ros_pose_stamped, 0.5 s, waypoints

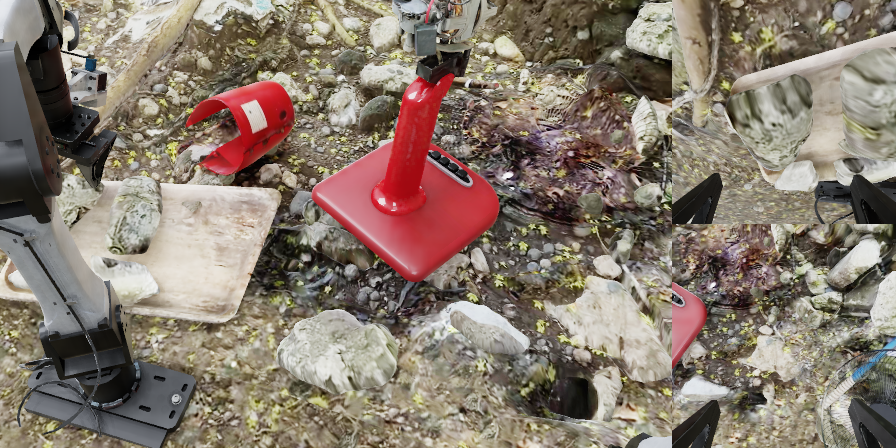R 278 -343 293, 48 2 -88, 1 -100 -1, 95. L 212 451 131, -12 10 -99, -2 -100 -10, 94. Camera -262 -64 779, 59 17 -79, 28 -96 0
right_pose: {position: {x: 0.2777, y: -0.3428, z: 0.2931}, orientation: {x: -0.969, y: -0.006, z: -0.245, w: 0.008}}
right_gripper: {position: 0.0946}
left_pose: {position: {x: 0.2119, y: 0.4510, z: 0.1309}, orientation: {x: -0.997, y: 0.005, z: 0.059, w: 0.049}}
left_gripper: {position: 0.0942}

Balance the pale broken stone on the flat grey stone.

right_pose: {position: {x: 0.2777, y: -0.3427, z: 0.2932}, orientation: {x: -0.969, y: -0.006, z: -0.246, w: 0.008}}
left_pose: {position: {x: 0.2026, y: 0.4724, z: 0.0634}, orientation: {x: -0.996, y: -0.026, z: 0.053, w: 0.062}}
left_gripper: {position: 0.0946}
